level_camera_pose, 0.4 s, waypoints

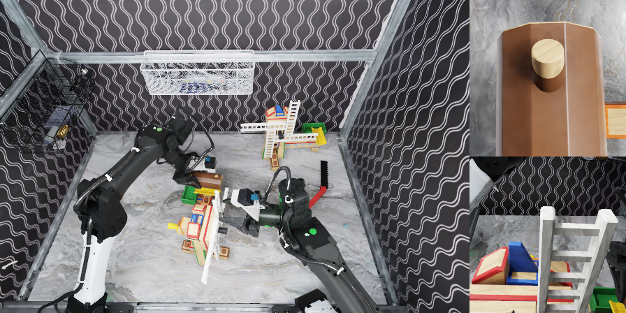R -30 625 311, -96 19 20, 19 -10 98, 46. L -130 768 501, 49 87 -8, -18 1 -98, 53. Camera 914, -1 79 62, 100 1 0
R492656328404519520519490598046 L467692375549587492482501402053

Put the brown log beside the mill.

R492656328404519520519490598047 L467696376548587492482500402011
